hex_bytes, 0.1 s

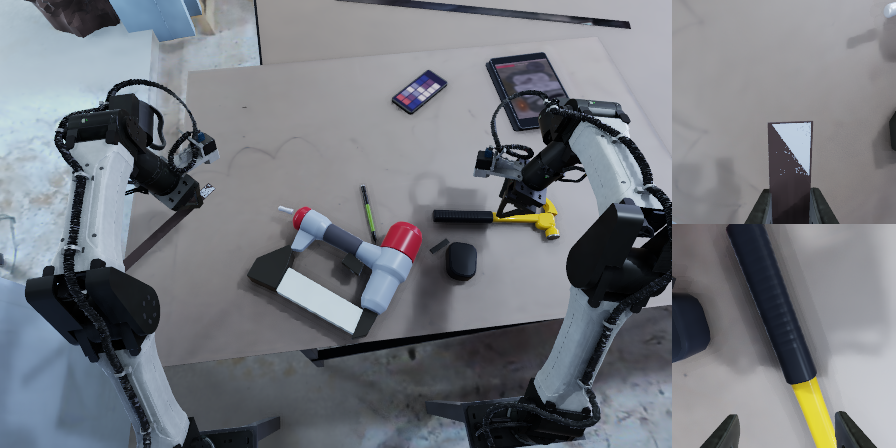R 345 706 369, -29 95 -11, 37 22 90, 55. L -300 648 354, 20 97 10, 77 -10 -63, 21. Camera 791, -2 91 42, 100 2 0

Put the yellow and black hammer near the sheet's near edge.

7E880A7F47C77B985866F800800800800800800FFF
